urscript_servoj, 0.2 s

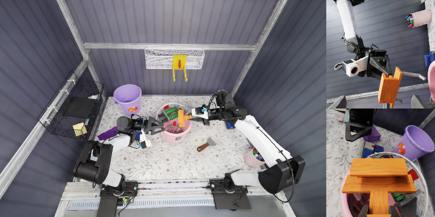R joints 17 76 74 -45 -49 -67, 278 -89 305, 21 86 -47, 92 -1 40, 22. L joints -17 84 35 79 83 76, 224 67 295, -18 -98 7, 24 -11 -96, 74. Camera -141 71 878, 64 -2 -76, -2 -100 1
servoj([0.2999, 1.3227, 1.2837, -0.7889, -0.8639, -1.1663]) # right
rq_move(195) # right
servoj([-0.2915, 1.4639, 0.6161, 1.3728, 1.4484, 1.3199]) # left
rq_move(52) # left

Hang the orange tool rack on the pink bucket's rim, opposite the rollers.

servoj([0.3450, 1.3284, 1.2659, -0.7565, -0.9714, -1.0870]) # right
rq_move(255) # right
servoj([-0.3041, 1.4764, 0.6150, 1.3641, 1.4320, 1.3001]) # left
rq_move(50) # left
